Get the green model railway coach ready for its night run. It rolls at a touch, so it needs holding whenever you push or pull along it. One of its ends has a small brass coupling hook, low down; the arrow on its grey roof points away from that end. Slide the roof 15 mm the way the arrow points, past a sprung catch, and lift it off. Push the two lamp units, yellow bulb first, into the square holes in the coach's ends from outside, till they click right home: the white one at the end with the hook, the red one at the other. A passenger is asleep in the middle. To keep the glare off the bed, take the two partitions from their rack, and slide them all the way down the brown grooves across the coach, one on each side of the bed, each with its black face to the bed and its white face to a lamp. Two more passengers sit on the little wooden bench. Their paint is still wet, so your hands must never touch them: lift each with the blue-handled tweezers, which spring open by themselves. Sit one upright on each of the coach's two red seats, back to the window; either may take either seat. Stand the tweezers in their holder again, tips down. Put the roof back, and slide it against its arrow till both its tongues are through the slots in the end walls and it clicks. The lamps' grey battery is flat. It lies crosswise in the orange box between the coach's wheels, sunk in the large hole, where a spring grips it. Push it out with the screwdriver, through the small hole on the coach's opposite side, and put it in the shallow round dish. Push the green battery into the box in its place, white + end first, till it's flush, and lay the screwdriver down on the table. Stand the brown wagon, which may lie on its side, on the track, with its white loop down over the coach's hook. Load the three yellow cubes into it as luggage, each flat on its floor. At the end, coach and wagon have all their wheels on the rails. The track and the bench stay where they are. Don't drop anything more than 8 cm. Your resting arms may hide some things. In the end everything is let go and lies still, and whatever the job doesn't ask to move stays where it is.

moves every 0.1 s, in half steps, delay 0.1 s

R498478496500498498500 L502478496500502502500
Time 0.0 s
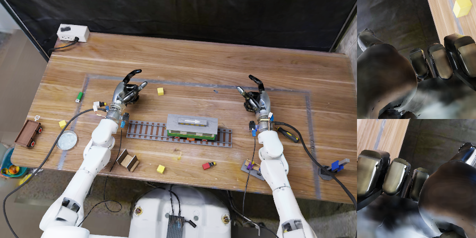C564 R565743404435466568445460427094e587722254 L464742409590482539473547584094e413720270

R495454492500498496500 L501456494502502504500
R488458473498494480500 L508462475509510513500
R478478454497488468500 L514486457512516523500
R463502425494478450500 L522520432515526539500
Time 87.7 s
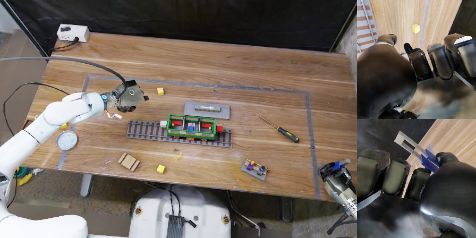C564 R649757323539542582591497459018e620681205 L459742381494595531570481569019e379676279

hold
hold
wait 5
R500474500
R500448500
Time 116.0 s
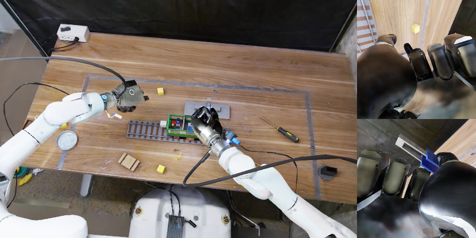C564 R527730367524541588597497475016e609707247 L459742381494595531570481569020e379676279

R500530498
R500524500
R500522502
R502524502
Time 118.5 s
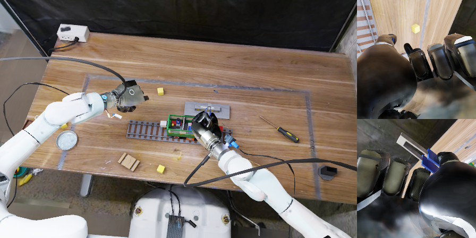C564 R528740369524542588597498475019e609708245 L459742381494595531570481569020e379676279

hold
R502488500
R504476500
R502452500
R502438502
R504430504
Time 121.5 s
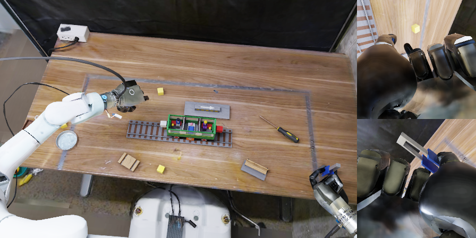C564 R629742312537543582592497460019e605679177 L459742381494595531570481569020e379676279

R498512504e511496509
hold
hold
hold
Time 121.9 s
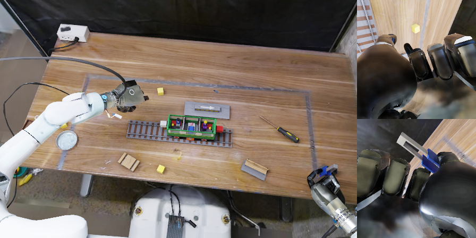C564 R629743313537542583592497461019e606680180 L459742381494595531570481569020e379676279

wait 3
R525500512
R550500526
R567498536502502498500
R570494540
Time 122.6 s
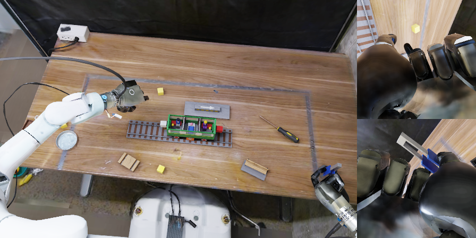C564 R637744316537543582592497460019e609681184 L459742381494595531570481569020e379676279

R570494540504500500500e537502557
R559496535e537496555
R549504530502500498500
R526522518
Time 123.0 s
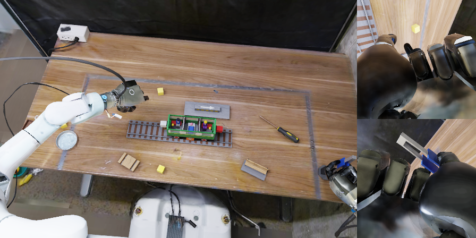C564 R649744322538541583591498459019e614683193 L459742381494595531570481569020e379676279

R509534509
R498540504e510506525
R498534504e512498525
R498530502
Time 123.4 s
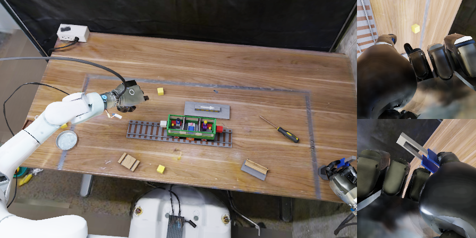C564 R650750323538540583591498459019e615685197 L459742381494595531570481569020e379676279

R498524500
R498514502
R498512504e509496515
R498514504e510494517
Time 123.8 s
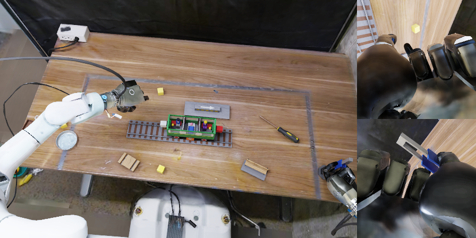C564 R650754323539540583591498459019e616686200 L459742381494595531570481569020e379676279

R498518500
R498520498
R498512502
R498504504
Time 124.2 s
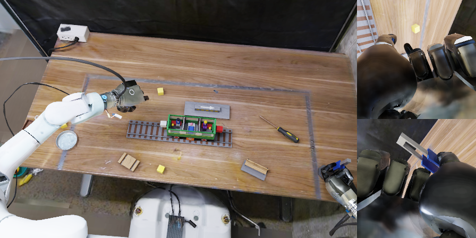C564 R650757323539541583591498459019e617686202 L459742381494595531570481569020e379676279

R498500502e507492507
Re506492505
hold
hold
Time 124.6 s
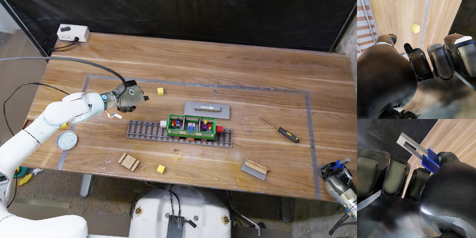C564 R650757323538541583591498459019e618686203 L459742381494595531570481569020e379676279

hold
hold
hold
R500500500500500500521
R500500500500500500521
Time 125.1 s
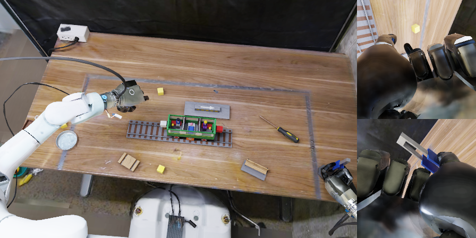C564 R650757323538541583591498459029e618686203 L459742381494595531570481569020e379676279

R498502500500500500512
hold
hold
hold
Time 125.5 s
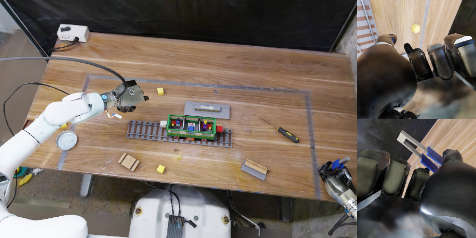C564 R650757323538541583591498459039e617685202 L459742381494595531570481569020e379675279

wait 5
R490492479 L502480498
R480482456 L504460498498498498500
R477484442 L514462495495490490500
R479488440 L521476492491482485500
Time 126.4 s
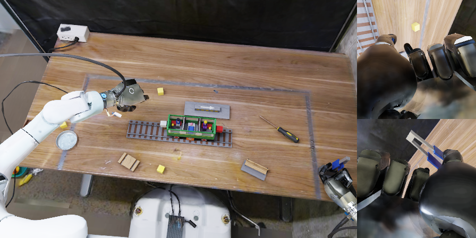C564 R647754318538540583591498459039e617682198 L460737380497596529567480571020e378675278

R489466461508500501500e495472468 L534508477482472475507
R496442482518502504500e494486480 L547526468475464468507e502542474
R497416494527502508500 L553538459473460464500e507556469
R494396499535502509500 L560540455471458460500
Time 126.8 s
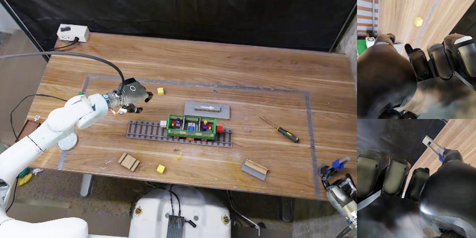C564 R645743314538531587591505459039e615679192 L469739376512598516543480588025e379680275

R479410512527508514500 L558540455471458462500
R460434527516510519500 L557538457473462462500
R424462549500512528500 L545528466479470470511
R403484560489516533500 L532522473484478479511
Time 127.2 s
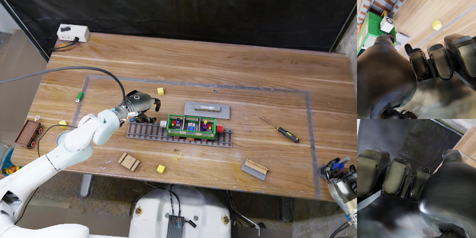C564 R638729320542525587585522453039e614677189 L479746369534594504514490599030e381689270

R379496569483514538500 L519510486491490491506
R372498573481514538500 L507504493
R370496577481514538500
R366492580483512538500 Le503508494
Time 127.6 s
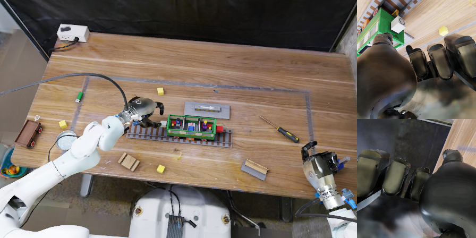C564 R618730333544548576569536438039e617674192 L481747367538593502509494599035e382693269

R367492584485512537500 Le503508494
R367490586485512537500e524542594
R365486588485512535500e522548615
R367480592487512535500
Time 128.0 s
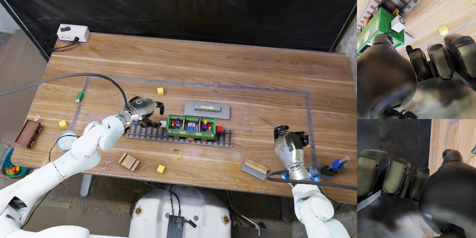C564 R595732348537569562549542424039e621679207 L481747367538593503509494599035e382693268

R368474596489512535500
R372472597491514533500e476602645
R370476599491518535500e438646640
R353474607491520539500e400670651
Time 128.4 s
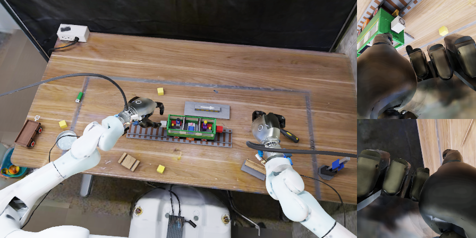C564 R579733359531580552533542416039e619691229 L481747367538593502509494599035e382693268

R350464603495516535500e390650648
R358458594500512528500e393616636
R373456585502508526500
R400472571500510524500
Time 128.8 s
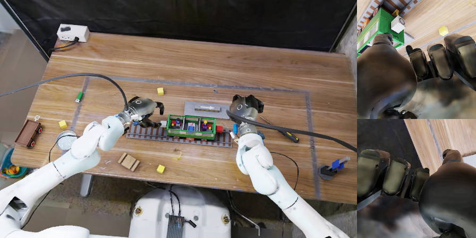C564 R557730374521586546515543411039e602712249 L481747367538593502509494599035e382693268

R398484573489512531500
R382490580481514542500
R390494578480510544500
R407508566478506544500
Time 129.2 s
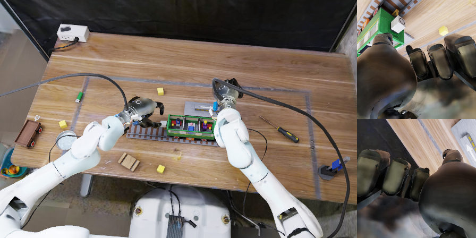C564 R538731387503594533498533406039e584718267 L481747367538593502509494599035e382693268

R444546545479502538500
R469572531481500534500e460510505
R491606513481500532500e478516482
R498626502481498532500
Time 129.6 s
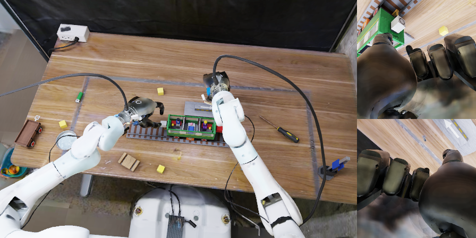C564 R529743394478596520492519402039e575718273 L481747367538593502509494599035e382693268

R508610495484498521500
R510584495487500515500
R504540500495500508500
R502514500
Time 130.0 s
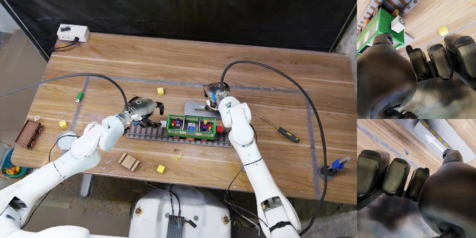C564 R530760393467594511491509401039e574720270 L481747367538593502509494599035e382694268

hold
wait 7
L504520502
L508536503502500500500
L510542501
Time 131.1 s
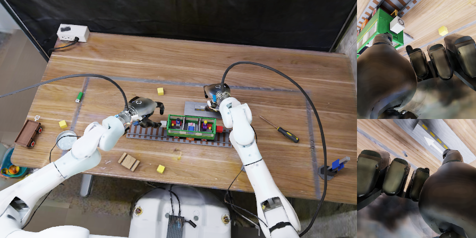C564 R530760393467594512491509401039e574720270 L481750368537593503509493599035e383695268

L508530499
L506524499
L506520501500502498500
L506518501
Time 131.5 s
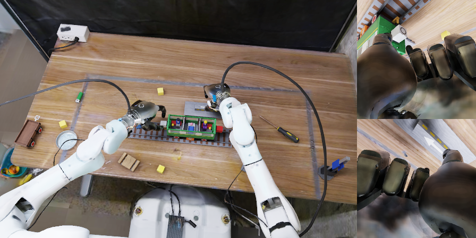C564 R530760393467594512491509401039e574720270 L483755367538592503510493599035e385698268

L504516504
L504512504
L504512504
L504512504
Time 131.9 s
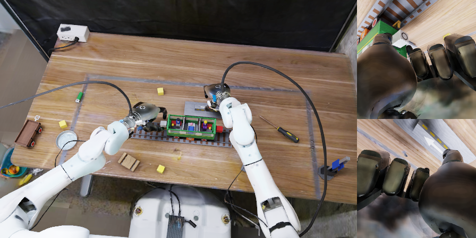C564 R530760393467594512491509401039e574720270 L483758368538592502510493599035e386699268

L504508502
hold
hold
L500498502502500500475
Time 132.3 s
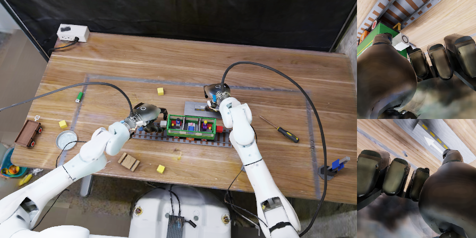C564 R530760393467594512491509401039e574720270 L484760368538592502510493599035e387700268

L500498502502500500475
L500500500500502500489
hold
hold
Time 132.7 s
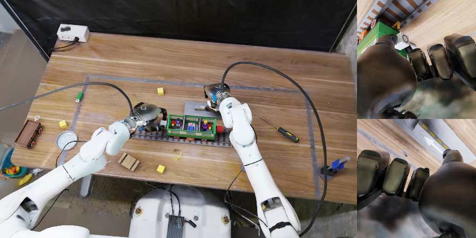C564 R530760393467594512491509401039e574720270 L484759368538592503511493599017e387700269

hold
L500500500500500500507
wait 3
R502518502
R504536504
R506548501
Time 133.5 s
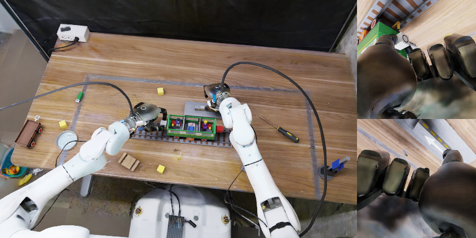C564 R531763394467593513491510401039e574720270 L484759368538592503511493599017e387700269

R504544498
R502536498
R502530498
R500518498
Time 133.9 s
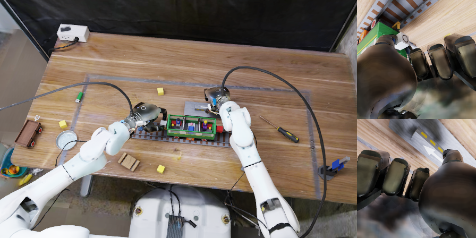C564 R531769394467593512491510401039e574721269 L484759368538592503511493599017e387700269

R500516500
R500516500
R502518500
R500516500
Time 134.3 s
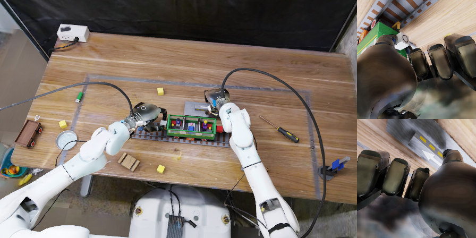C564 R532772394467593512491510401039e573721269 L484759368538592503511493599017e387700269

R500518500
R500512500
R500506498
hold
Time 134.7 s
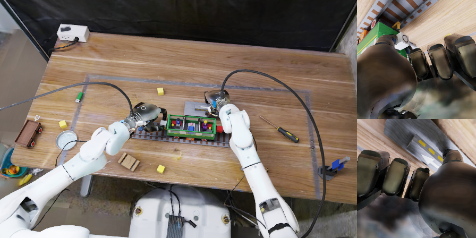C564 R532774394467594512491509401039e573721269 L484759368538592503511493599017e387700269

R500502500500500500468
R500502500500500500468
R500502498500500500487
R500502498500500500494
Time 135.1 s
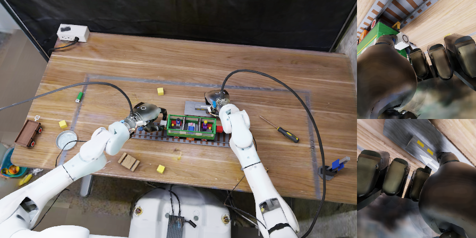C564 R532774394467593512491509401018e573721269 L484759368538592503511493599017e387700269

R500502500500500500494
R500502500500500500494
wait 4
R500472500
R500442500
R500394504
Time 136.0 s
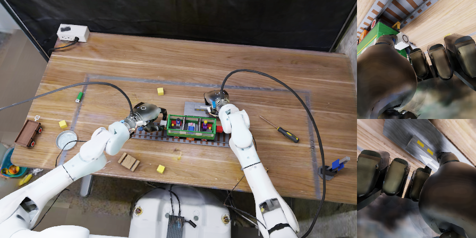C564 R531771393467594510491508401018e574721270 L484759368538592503511493599017e387700269

R505360510
R501356506
R496370498506502499490
R481408467
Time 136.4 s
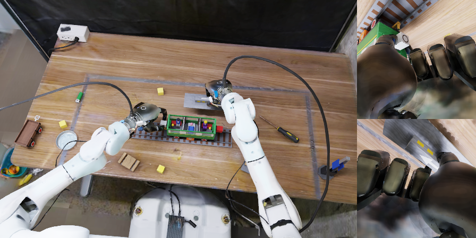C564 R530748391467594510491508401018e575719271 L484759368538592503511493599017e387700269

R469434444
R450470410
R440492387
R443504394
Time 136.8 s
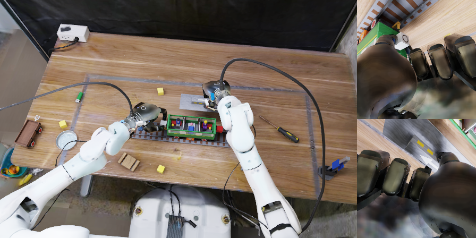C564 R523739377468594513490510401018e574722266 L484759368538592503511493599017e387700269

R450506412e479528440
R471518448e486518455
R482530473
R497522490
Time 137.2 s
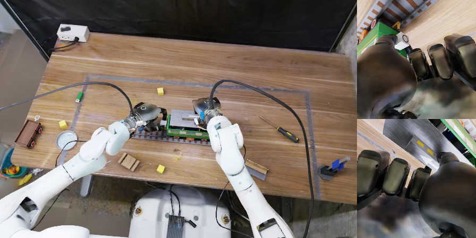C564 R516743365467594512491510401018e571726257 L484759368538592503511493599017e387700269

R502508498
R504498502
R502494504
R502494504
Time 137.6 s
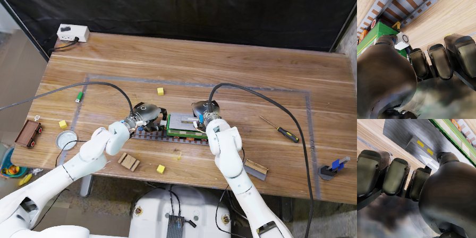C564 R516744365467594512491509401018e571727255 L484759368538592503511493599017e387700269

R502494504
R502496502
R502496502
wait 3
R502504500502500502490
R504510498
R503520494
